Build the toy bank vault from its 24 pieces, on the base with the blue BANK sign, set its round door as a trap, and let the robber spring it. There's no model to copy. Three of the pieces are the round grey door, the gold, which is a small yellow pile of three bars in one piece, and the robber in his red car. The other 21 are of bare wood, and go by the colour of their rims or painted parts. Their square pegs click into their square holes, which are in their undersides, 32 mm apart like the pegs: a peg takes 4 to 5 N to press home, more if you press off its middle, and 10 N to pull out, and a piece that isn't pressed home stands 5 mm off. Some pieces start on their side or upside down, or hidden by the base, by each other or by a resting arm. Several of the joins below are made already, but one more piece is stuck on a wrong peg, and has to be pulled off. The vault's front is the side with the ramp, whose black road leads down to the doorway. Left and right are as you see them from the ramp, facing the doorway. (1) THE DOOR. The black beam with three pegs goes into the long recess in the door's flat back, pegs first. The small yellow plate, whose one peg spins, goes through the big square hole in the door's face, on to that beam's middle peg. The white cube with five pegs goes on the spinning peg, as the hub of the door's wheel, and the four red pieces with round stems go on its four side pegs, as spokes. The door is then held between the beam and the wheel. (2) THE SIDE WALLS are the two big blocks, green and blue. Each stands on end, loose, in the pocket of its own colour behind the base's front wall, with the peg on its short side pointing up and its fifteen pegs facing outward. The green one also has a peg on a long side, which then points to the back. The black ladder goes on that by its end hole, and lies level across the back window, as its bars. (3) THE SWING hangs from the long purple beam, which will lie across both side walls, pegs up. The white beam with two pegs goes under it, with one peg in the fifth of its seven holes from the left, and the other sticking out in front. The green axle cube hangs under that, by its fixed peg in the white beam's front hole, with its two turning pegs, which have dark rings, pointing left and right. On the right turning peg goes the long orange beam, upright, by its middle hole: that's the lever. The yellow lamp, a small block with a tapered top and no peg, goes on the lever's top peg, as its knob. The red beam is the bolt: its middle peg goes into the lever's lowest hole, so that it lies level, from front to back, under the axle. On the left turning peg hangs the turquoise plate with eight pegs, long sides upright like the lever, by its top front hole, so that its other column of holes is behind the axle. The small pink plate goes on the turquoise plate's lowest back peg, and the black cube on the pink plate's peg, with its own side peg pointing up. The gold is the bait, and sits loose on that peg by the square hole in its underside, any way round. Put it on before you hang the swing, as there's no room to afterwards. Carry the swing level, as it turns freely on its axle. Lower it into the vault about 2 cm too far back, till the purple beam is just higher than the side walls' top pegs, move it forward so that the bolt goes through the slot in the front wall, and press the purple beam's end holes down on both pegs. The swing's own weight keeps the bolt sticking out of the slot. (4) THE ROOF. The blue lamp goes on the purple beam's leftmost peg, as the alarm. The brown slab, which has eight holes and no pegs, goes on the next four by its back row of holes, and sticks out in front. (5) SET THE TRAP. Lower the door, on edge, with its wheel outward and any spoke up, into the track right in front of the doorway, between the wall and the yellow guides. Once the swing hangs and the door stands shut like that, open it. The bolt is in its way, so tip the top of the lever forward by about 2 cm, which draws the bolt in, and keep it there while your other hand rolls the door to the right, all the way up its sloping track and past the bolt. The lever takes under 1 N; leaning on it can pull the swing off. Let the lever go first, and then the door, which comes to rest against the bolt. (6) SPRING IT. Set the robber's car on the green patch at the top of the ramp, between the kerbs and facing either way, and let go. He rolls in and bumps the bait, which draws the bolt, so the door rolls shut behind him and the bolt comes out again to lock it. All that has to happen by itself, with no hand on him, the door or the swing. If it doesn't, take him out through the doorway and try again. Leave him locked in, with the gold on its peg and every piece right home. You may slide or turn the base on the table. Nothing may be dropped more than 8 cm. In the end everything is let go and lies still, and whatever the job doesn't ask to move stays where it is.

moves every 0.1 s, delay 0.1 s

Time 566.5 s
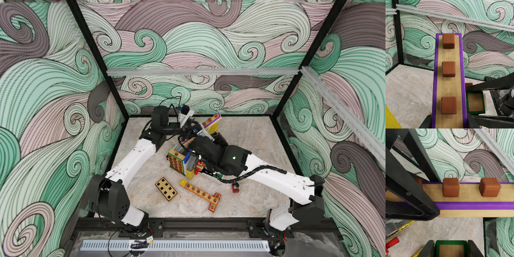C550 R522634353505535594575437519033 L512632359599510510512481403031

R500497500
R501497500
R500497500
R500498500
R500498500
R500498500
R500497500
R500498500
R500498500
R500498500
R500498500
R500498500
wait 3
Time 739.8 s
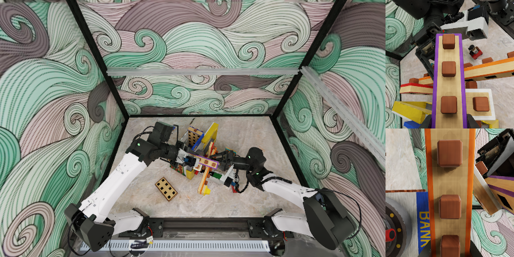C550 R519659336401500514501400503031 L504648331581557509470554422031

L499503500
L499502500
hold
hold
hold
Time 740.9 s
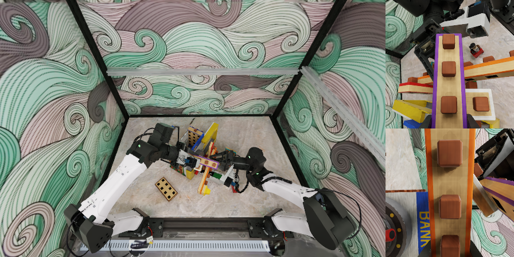C550 R519659336401500514501400503031 L504649331581557510471555422031

hold
hold
L501500500
L502499499502500500490
L502499499
hold
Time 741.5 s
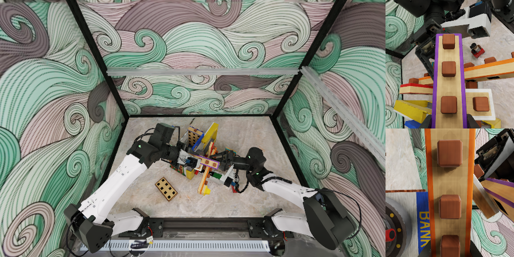C550 R519659336401500514501400503031 L505649331581557511471556423031

hold
hold
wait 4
L500501499
L501501499
hold
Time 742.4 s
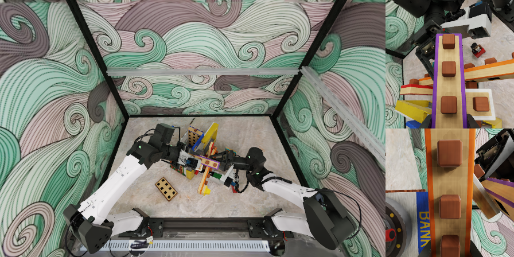C550 R519659336401500514501400503031 L505649331581557511471557423031

hold
hold
hold
L501499499501500499490
L502499498
L503499497
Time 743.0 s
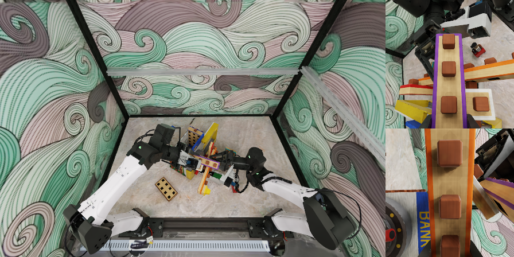C550 R519659336401500514501400503031 L505649331581557512471557423031

L505498497
R500500502 L507496495500502498490
R500499503500501500490 L509495493499504496490
R500499504 L511493491499505495490
R499499505500503501490 L513491489498507494490
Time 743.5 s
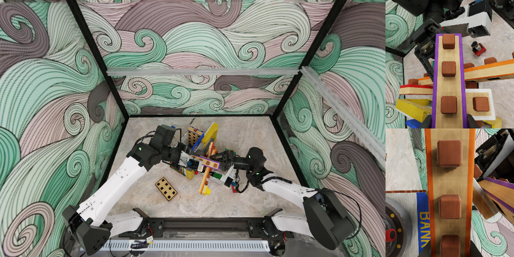C550 R520659336401500514501400503031 L505649330580558514471558423031

R499498507501503501490 L515489486498508493490
R498497508501504501490 L517487484498510492490
R498497509501505501490 L519485482497511490490
R498496510501506501490 L521484480497512489490
R498496510501506501490 L521484480496512489490
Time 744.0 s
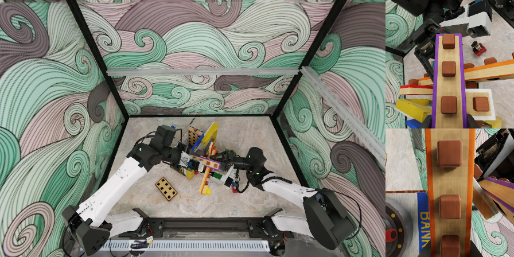C550 R520659336401500514500400503031 L506649330580558514472558423031

R498496510501506501490 L521484480496512489490
R498497508501505501490 L518487484497510491490
R498497507501504501490 L515489487498509492490
R498497506501503501490 L513491489498508493490
R499497506501503501490 L513491489498508493490
R499498504 L512492491499506494490
R499498503501502501490 L510494493499505495490
R499498502500501501490 L508495496499504497490
